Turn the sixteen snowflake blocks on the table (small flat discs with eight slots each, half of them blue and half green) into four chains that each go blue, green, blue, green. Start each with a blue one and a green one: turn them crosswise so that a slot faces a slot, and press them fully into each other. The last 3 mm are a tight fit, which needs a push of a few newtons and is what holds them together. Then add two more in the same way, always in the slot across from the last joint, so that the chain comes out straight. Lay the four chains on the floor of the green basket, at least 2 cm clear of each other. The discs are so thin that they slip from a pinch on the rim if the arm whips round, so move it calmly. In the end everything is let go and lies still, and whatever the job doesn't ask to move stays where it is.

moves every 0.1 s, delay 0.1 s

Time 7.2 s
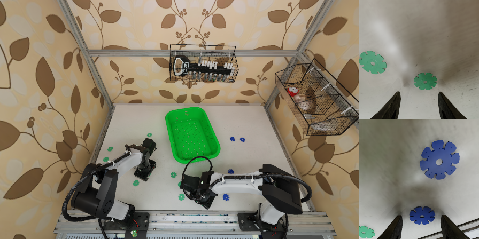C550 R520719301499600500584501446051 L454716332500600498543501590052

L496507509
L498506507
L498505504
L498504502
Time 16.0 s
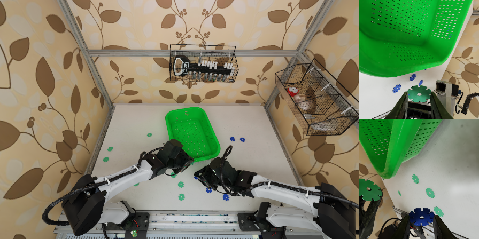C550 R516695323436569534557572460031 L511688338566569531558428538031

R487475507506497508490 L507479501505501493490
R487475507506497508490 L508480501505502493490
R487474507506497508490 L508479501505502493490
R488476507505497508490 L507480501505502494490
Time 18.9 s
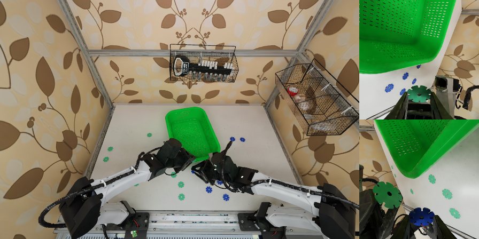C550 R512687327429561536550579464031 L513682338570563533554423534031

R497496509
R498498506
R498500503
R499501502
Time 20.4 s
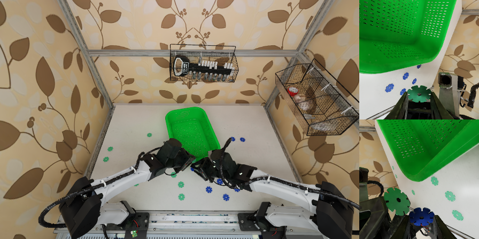C550 R511686330429561536550579464031 L513683338570563533554423534031

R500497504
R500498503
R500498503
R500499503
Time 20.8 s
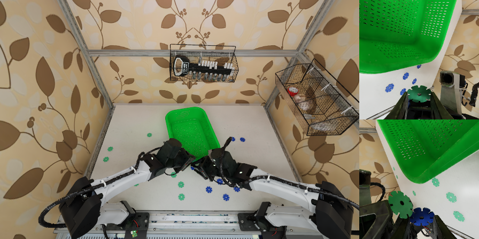C550 R511685331429561536549579464031 L513683338570563533554423534031

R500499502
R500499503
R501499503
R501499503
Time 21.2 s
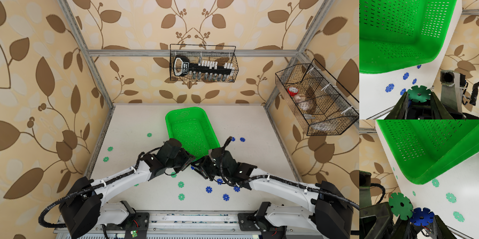C550 R512685331429561536550579464031 L513683338570563533554423534031

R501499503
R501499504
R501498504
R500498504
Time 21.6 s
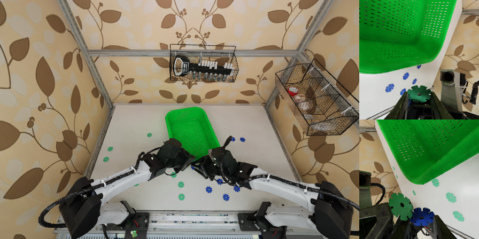C550 R512685331429561535549579464031 L513683338570563533554423534031

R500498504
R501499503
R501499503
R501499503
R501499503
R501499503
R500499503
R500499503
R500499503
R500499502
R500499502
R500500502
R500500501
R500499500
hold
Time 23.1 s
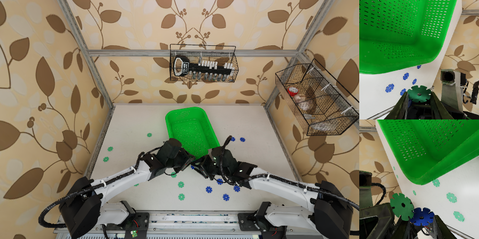C550 R512685332429560535549579464031 L513683339570563534554423534031

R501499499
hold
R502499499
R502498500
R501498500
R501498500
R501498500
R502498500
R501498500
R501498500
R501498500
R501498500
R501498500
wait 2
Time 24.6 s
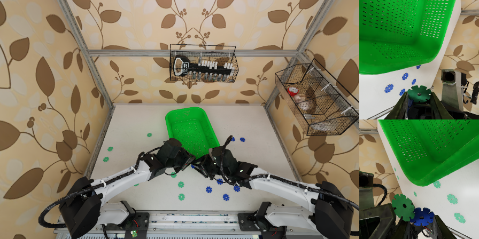C550 R512684332429560537549580464031 L513682339570563534553422534031

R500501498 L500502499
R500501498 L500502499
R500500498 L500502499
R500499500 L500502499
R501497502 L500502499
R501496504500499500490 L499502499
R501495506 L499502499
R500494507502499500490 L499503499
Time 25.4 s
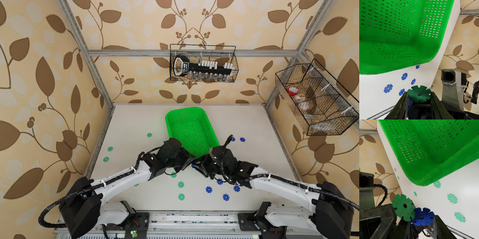C550 R512684333429560536549579464031 L513682339570562534553422533031

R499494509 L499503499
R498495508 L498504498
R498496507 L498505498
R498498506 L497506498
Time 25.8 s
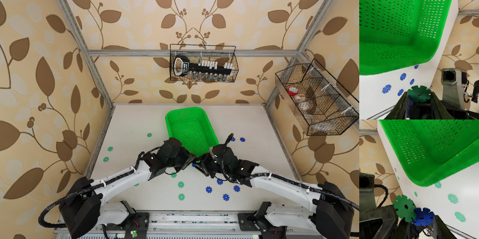C550 R513683333429561536549579463031 L514681339571561535552421532031

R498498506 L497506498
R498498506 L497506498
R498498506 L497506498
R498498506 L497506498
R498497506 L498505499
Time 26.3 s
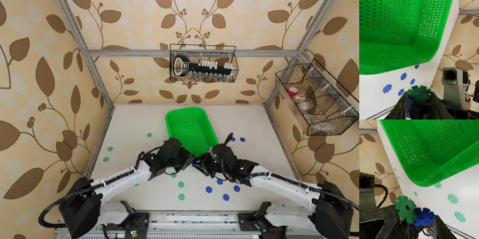C550 R512683333429561535550579464031 L513681339571562534553422533031

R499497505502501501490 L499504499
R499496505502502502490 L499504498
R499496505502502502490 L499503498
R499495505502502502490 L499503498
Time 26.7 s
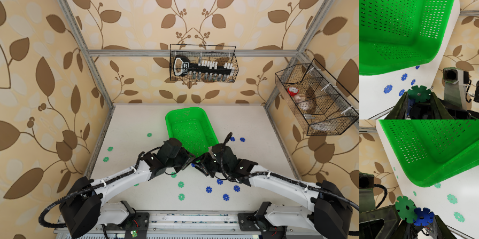C550 R512683334429561535551579464031 L513682339570563535553422533031

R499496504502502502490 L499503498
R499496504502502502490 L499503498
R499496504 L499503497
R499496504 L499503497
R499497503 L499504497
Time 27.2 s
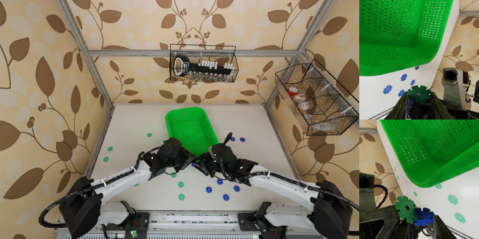C550 R512683334429561535550579464031 L513681340570562535553422533031

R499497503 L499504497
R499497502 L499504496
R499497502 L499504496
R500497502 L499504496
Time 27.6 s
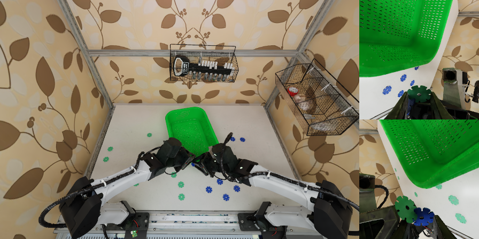C550 R512683334429561536549579464031 L513681340570562535552421533031

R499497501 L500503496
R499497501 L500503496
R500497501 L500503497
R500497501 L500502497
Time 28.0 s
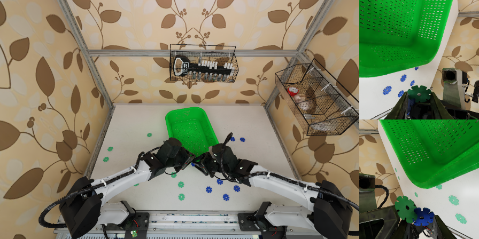C550 R512683334429560536549579464031 L513681340570562536552421533031

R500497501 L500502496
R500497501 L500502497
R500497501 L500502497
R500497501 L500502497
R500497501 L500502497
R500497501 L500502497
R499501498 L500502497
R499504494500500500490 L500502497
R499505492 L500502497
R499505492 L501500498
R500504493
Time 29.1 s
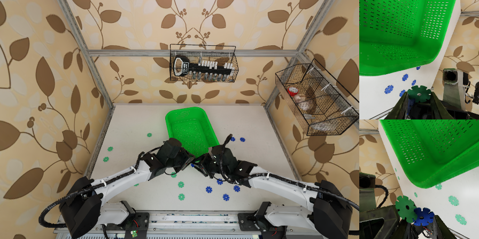C550 R512684333429560537549580465031 L513683339569563534554423534031

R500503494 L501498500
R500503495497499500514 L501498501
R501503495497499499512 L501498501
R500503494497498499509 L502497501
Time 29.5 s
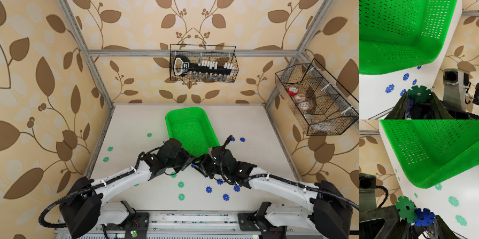C550 R512685333430560538549580465038 L512683339569564534554423534031

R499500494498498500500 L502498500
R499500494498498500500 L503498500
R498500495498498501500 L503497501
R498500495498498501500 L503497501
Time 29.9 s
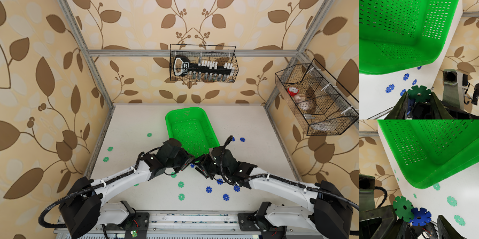C550 R512685333430560538549579464042 L512683339569564534554423535031

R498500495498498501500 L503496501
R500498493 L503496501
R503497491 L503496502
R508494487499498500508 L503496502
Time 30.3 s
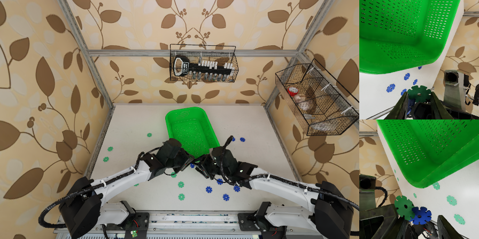C550 R513684333430560538549579463042 L512683338569564533554424536031

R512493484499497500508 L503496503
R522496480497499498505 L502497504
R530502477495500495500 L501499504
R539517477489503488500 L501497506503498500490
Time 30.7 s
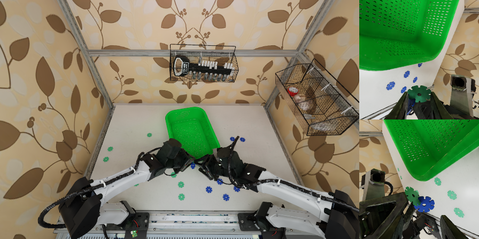C550 R516677330428556541545583466049 L512684336569566530556425536031

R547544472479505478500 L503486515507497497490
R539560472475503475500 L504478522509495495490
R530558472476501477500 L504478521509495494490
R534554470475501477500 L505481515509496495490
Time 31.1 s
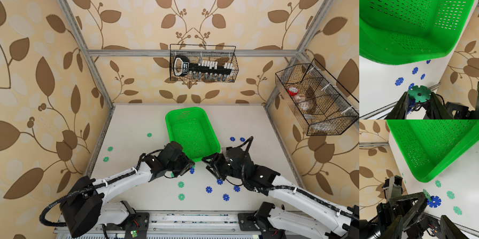C550 R524675330432558546544581462049 L512688334568569526559428537031

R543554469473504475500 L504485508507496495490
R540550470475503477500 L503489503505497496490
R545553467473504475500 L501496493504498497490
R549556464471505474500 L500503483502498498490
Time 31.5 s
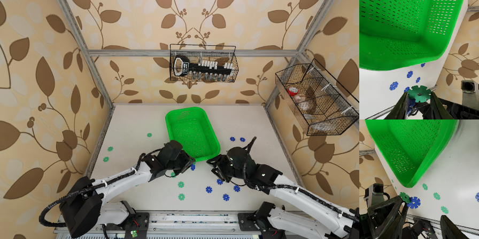C550 R531679329442568544549573452049 L513685336569565531556424534031

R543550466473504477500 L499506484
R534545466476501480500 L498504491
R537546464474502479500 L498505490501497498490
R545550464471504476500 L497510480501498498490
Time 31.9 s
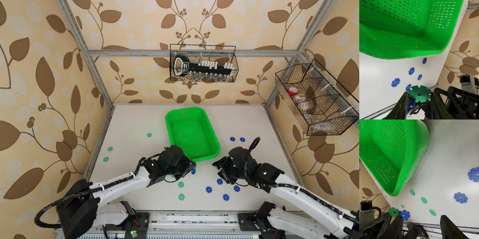C550 R538685328452578541552563442049 L513686332569565532556424533031

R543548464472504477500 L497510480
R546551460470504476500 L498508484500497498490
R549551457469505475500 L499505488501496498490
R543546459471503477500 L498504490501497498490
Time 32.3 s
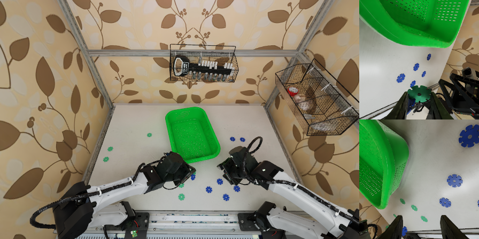C550 R546691328464586536553551432049 L513690326569565531556424532031

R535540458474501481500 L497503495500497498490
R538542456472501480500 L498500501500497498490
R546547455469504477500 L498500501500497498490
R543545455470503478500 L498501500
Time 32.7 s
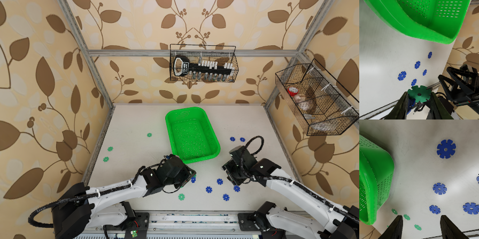C550 R552696328474591532552541425049 L513691323570564532556424532031

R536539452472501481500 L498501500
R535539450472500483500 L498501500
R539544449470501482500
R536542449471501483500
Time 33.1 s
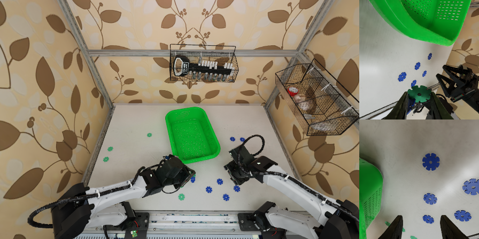C550 R557700329483595527551532420049 L512691324570564533554423534031

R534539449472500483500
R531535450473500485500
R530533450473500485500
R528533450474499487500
